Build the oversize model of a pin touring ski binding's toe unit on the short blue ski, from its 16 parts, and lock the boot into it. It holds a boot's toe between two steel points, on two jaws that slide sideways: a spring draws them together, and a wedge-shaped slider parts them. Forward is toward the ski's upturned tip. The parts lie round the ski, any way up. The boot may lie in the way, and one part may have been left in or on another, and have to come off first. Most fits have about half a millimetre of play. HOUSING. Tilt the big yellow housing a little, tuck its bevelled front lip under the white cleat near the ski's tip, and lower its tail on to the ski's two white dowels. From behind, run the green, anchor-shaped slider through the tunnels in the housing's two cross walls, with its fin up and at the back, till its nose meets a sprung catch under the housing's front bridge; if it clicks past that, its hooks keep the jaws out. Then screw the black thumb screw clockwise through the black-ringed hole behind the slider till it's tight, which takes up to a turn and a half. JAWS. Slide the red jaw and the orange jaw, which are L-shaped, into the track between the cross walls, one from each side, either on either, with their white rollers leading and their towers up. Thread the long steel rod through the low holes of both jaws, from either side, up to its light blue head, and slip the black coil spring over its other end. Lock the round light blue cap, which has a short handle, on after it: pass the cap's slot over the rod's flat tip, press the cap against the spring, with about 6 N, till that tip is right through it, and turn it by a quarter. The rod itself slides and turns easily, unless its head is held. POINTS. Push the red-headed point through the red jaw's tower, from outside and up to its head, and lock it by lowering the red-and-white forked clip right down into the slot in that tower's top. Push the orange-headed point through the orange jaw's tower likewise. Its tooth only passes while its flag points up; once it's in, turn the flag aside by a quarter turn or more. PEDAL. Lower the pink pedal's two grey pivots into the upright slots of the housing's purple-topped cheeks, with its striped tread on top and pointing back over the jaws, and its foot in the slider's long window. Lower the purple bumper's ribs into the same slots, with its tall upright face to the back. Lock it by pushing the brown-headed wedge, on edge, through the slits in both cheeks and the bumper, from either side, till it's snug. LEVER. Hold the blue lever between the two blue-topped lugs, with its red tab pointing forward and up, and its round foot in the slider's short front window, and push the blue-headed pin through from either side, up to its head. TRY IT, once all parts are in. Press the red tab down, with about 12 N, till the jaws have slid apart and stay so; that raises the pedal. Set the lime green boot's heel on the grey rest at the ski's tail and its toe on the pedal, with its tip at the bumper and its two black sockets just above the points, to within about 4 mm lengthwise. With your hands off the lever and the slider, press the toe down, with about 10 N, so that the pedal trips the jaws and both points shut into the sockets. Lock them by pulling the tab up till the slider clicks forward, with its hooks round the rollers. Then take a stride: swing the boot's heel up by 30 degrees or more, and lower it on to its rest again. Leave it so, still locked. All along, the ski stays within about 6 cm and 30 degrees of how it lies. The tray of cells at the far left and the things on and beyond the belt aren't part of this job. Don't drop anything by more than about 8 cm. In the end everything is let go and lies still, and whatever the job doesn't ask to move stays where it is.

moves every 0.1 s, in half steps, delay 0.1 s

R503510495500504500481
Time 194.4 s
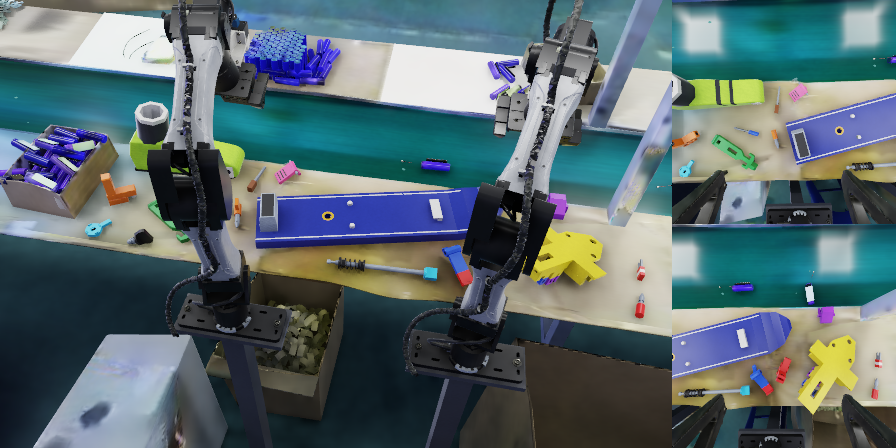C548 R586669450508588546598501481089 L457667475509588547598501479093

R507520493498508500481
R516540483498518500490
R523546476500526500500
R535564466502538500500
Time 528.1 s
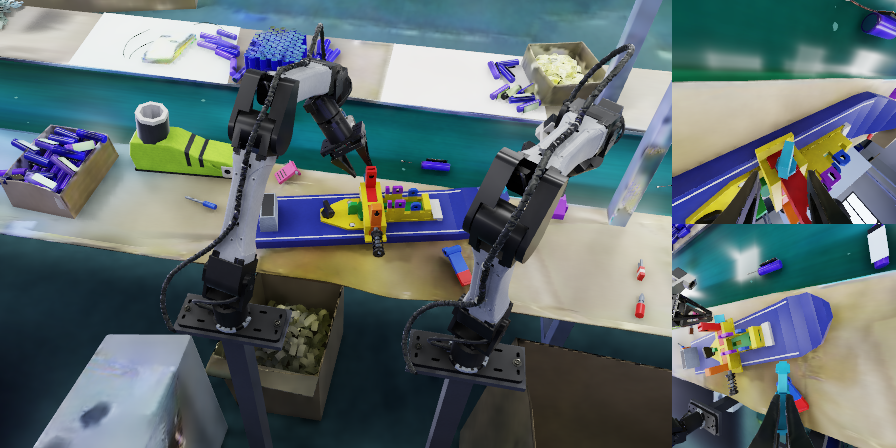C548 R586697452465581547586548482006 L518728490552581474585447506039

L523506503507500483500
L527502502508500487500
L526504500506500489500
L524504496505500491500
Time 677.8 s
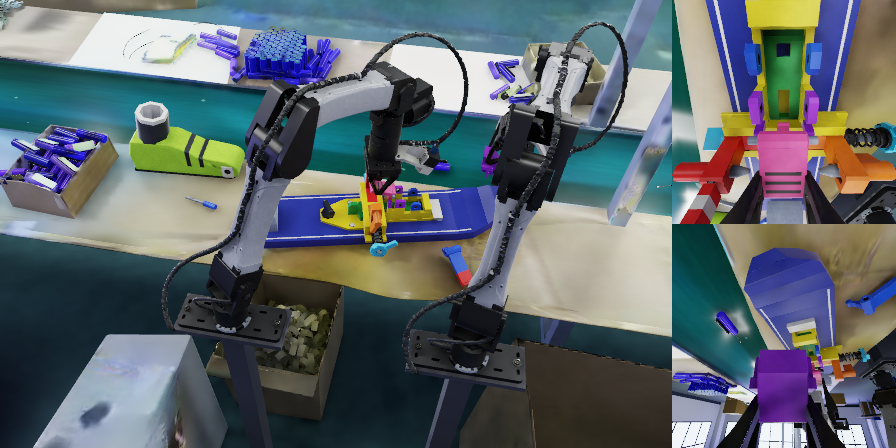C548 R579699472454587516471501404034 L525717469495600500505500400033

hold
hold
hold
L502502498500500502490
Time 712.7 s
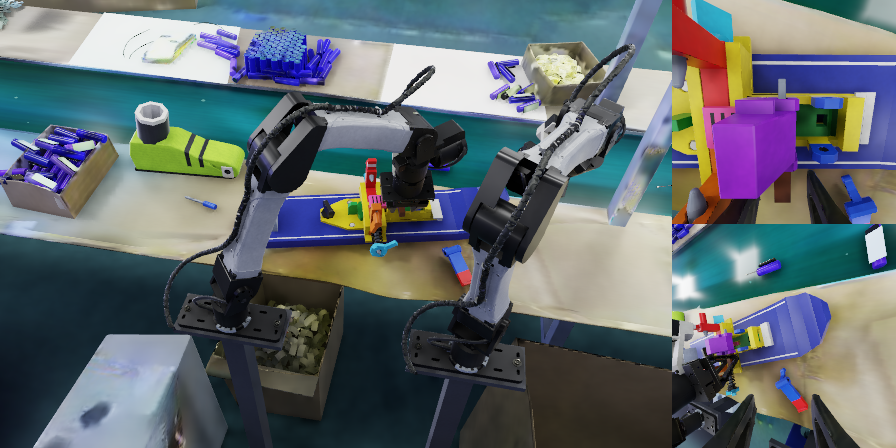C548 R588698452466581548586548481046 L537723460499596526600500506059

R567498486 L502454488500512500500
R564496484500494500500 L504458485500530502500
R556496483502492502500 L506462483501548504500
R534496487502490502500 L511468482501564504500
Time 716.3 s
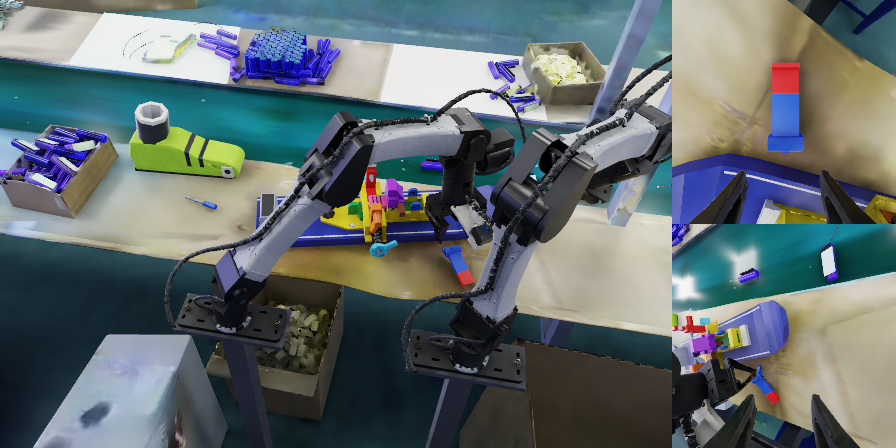C548 R604697449465580548586548483046 L562727444506599487407501463059

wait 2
L501512492
L504522485
L506532485
L511532490
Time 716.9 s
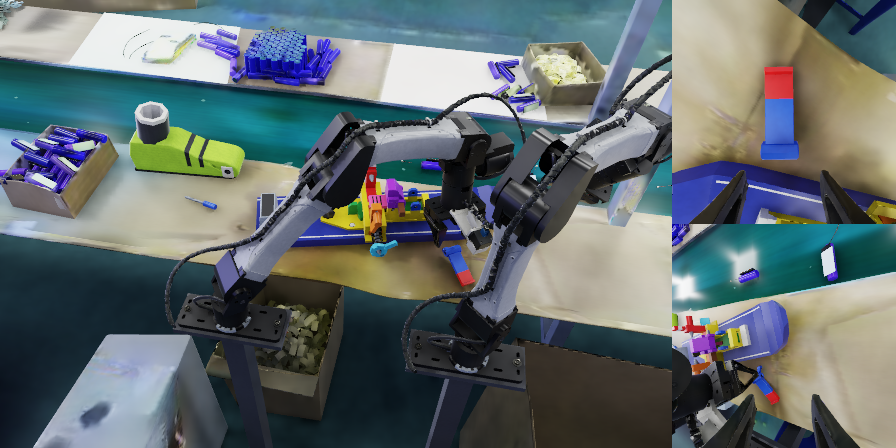C548 R604697449465580548586548483046 L561731441503599486407498464059

L512530500
L513530504503496495500
L515524504503496495500
L515520504503496495500
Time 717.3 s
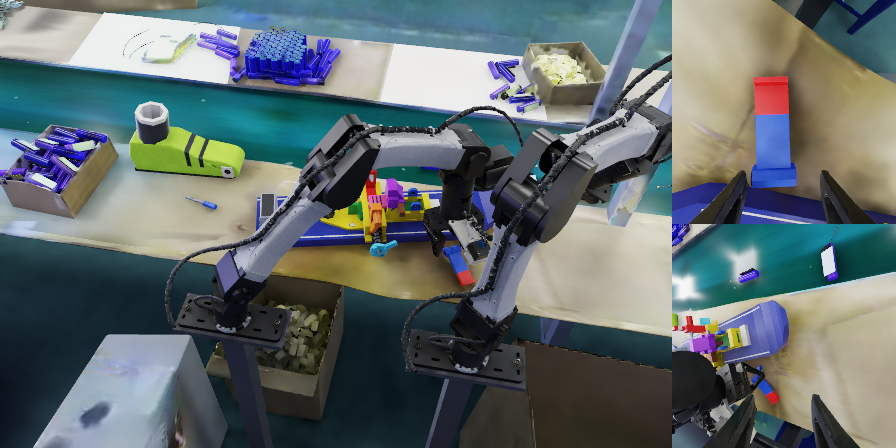C548 R604697449465580548586548483046 L561734441504599487406499465059

L509522503
L507522503
L505516503
L507512505
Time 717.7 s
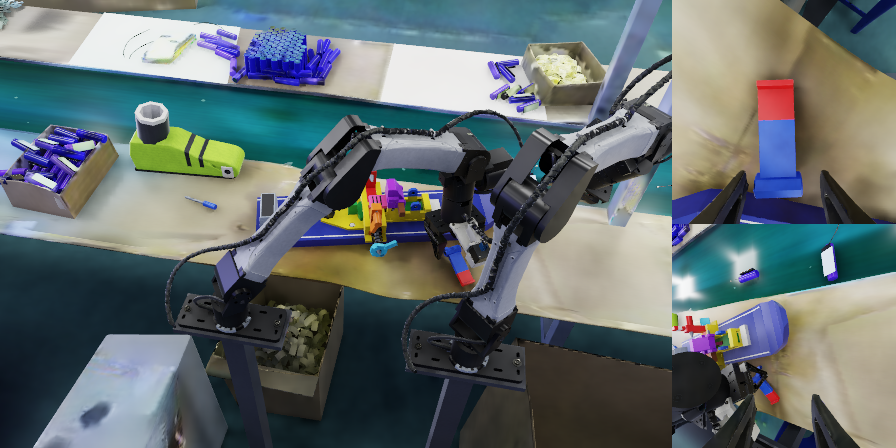C548 R604697449465580548586548483046 L562736441504599487406499465059

L505510503
L503510504
L503510504
L503508504
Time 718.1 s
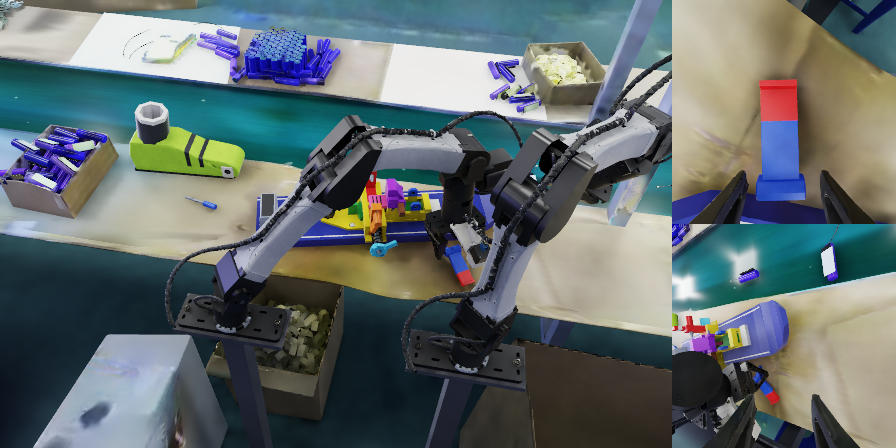C548 R604697449465580548586548483046 L562737441505599487407500464059

L503504504
L500504502
hold
hold
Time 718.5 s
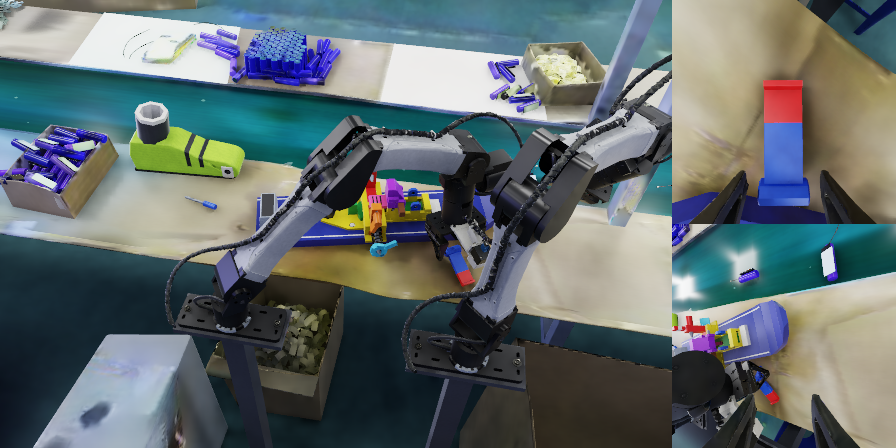C548 R604697449465580548586548483046 L562737441505599487407500463059

L500500502500500500460
L500498502500500500460
L500498502500500500460
L500498502500500500467
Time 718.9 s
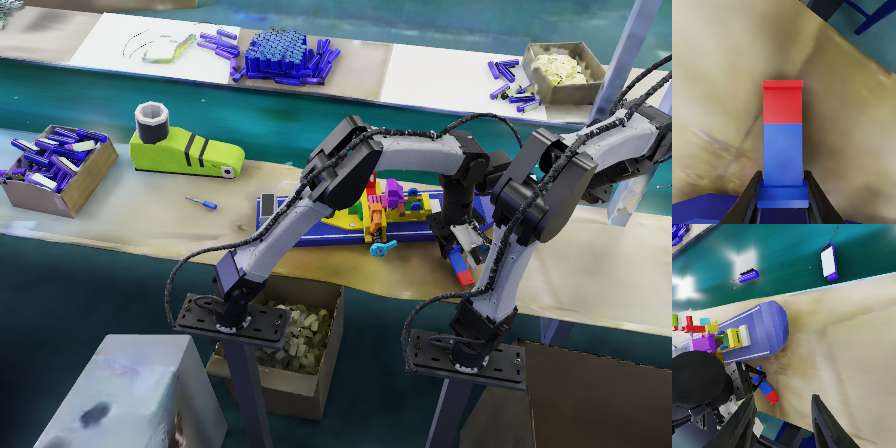C548 R604697449465580548586548483046 L562737441505599487407500463034

L500498502500500500467
L500498502500500500467
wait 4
R500500500500500500506 L500484500
R500500500500500500506 L500470500
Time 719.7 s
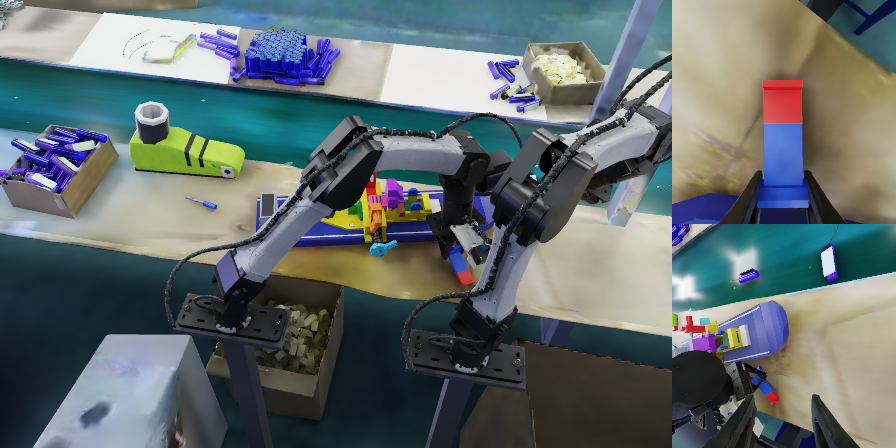C548 R604697449465580548586548483048 L563737441505599487407500463034

L498450500499494494490
L496434501497486490490
R482496503493506505500 L486406502493470481490
R464492505485512508500 L482366503489454467490
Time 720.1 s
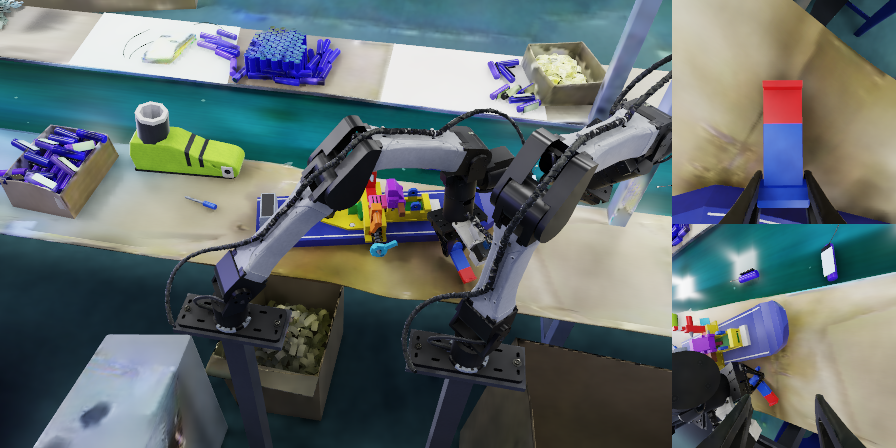C548 R604697449465580548586548482051 L562734441506599486409500459034

R431482511470524519500 L460342518485440454490
R401472515461532526500 L452336530485430444490
R367460516447546534500 L437370538485430442490
R350454513436560542500 L436406542485436444490
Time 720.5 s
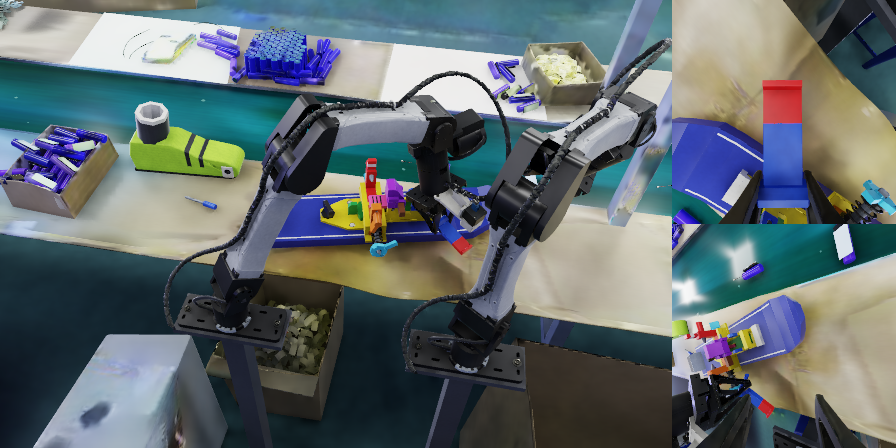C548 R588694455460584537576553462051 L548713446530594487431512428034

R338454513424570548500 L434434542486440446490
R335456509419578551500 L437442548488442445490
R337460509415580551500 L442440547490446445490
R340466510411580552500 L446434547494450444490
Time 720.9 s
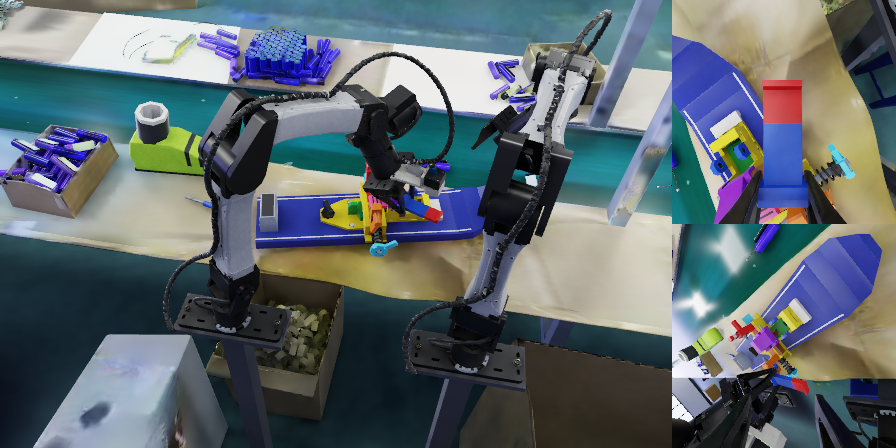C548 R564686459451584524553550431051 L534710452547588492458515411034

R354474512414576549500 L450434544496454446490
R364478513420572547500 L446438543496454448490
R392496508437558538500 L449442538497460452490
R412514505452544530500 L453444536497462454490
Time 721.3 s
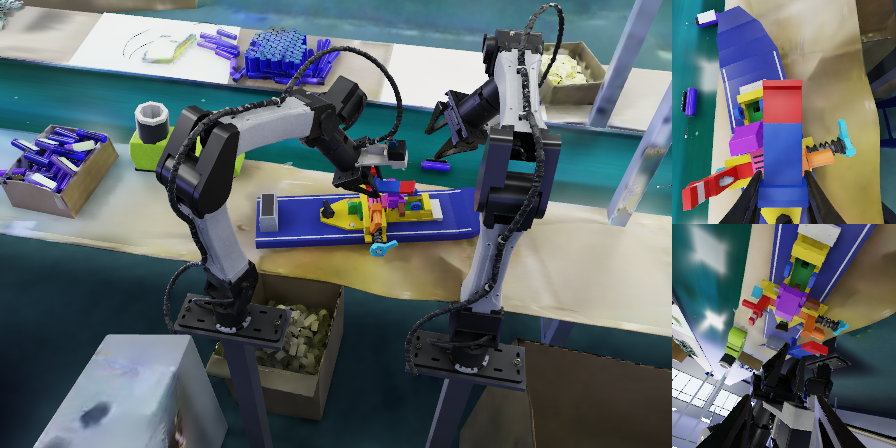C548 R541682462439578511516526405051 L520705460564576506491515402034

R440528507468528519500 L468450527500472460490
R456534505479518511500 L477458522503480465490
R475520506491510505500 L496464511506490473490
R484512502497506505500 L505468505507498481490
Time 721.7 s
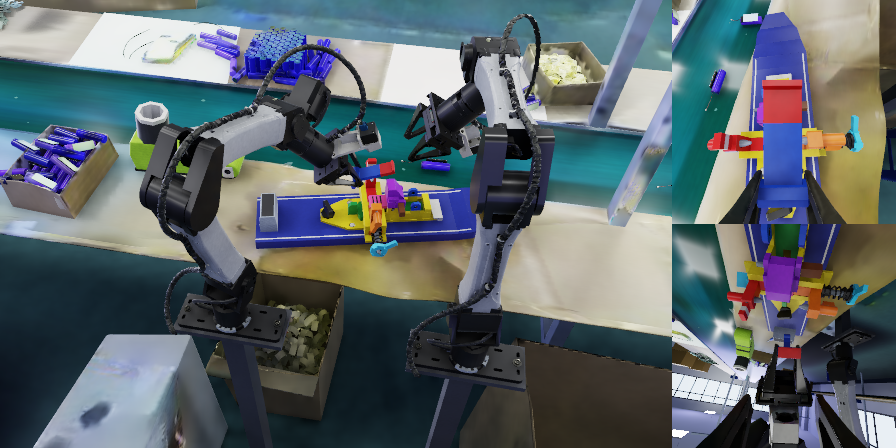C548 R536686463436576509505516401051 L514703463571570512505512401034

R490504500 L510468502510502484490
R491504493 L510468502510502486490
R491502491 L509470503510502486490
R490502489 L509470503510502486490
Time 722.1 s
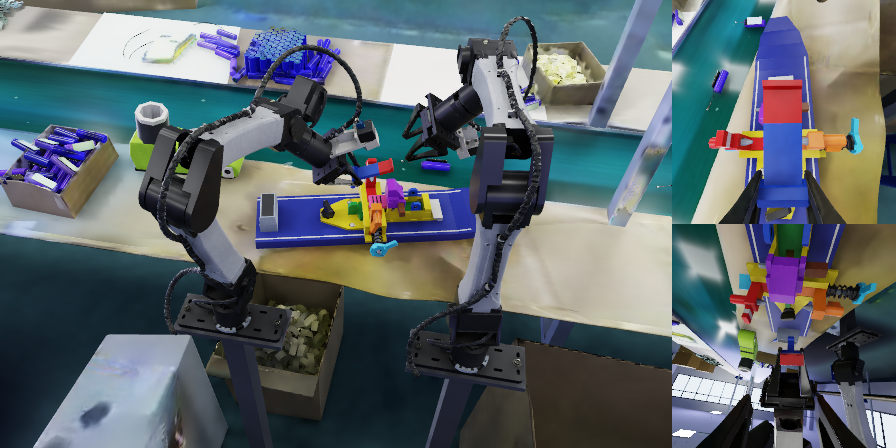C548 R535686464436576510504516401051 L515703463572569512505512401034

R492500489 L506474501510502488490
R493498493 L504482501507502493490
R497496496 L502494500
hold
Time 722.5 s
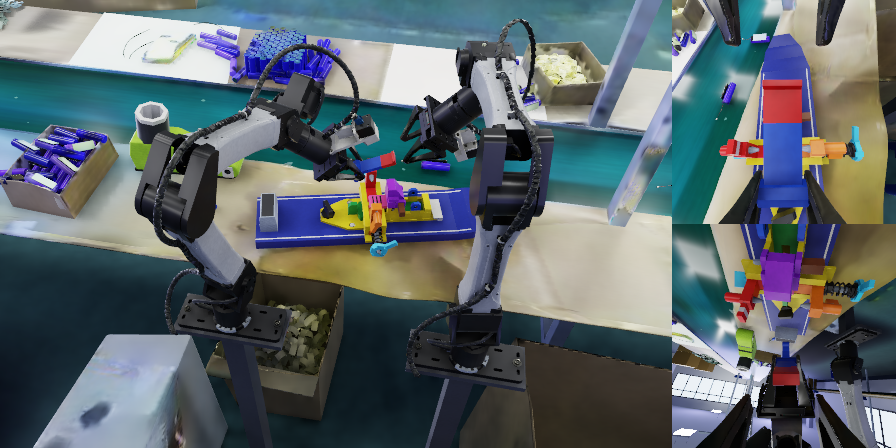C548 R534686462435575509504516401051 L516699463575564514505516401034

L498504500
L498504500
L498504500
hold
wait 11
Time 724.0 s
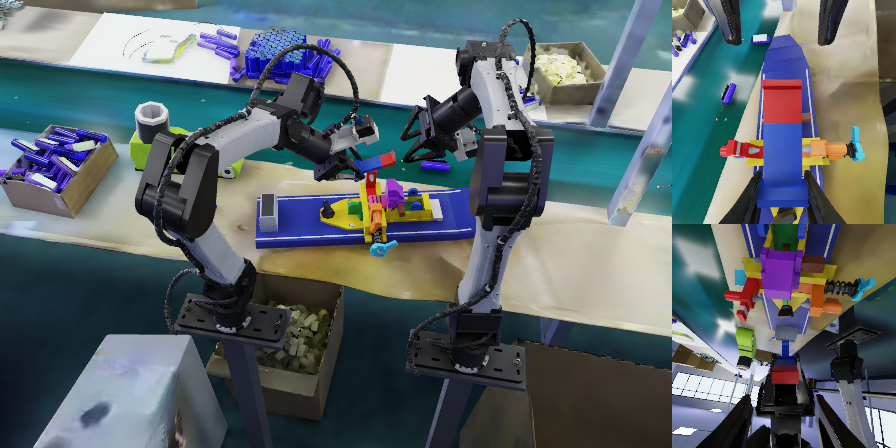C548 R534686462435575509504516401051 L516699463575564514505516401034

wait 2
R486508498500498498500
R473514498501498496500
R465524499
R468530505503502495500
R478528513507504495500
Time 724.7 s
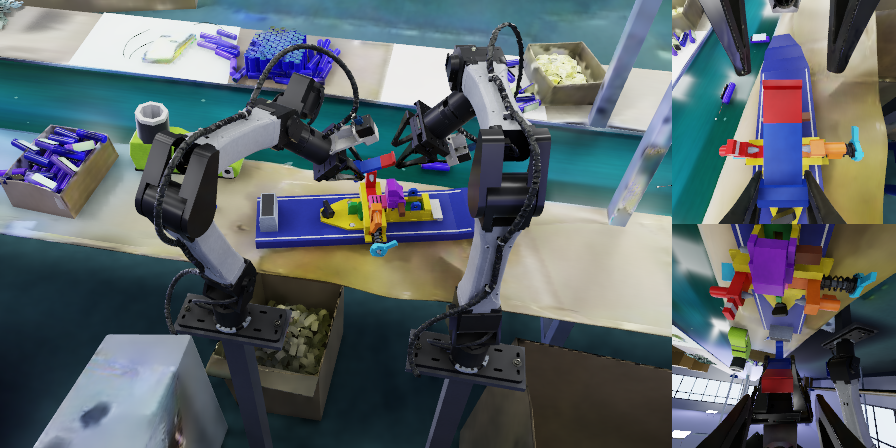C548 R529690461434575505507513401051 L516699463575565514505516401034

R482526517507504495500
R487520518509504495500
R488516516508504497500
R494510513508504497500
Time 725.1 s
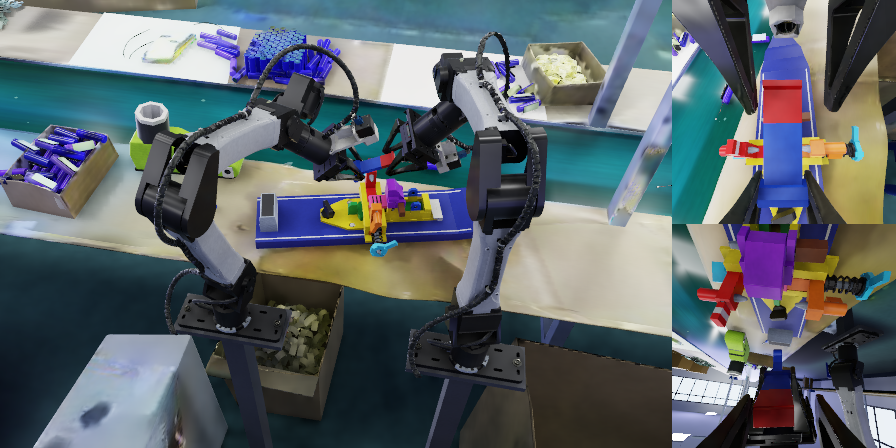C548 R526694461435576506507513401051 L516699463575565514505516401034

R496506513508504497500
R498502510508502497500
R499500508507502495500
R501498506507502495500
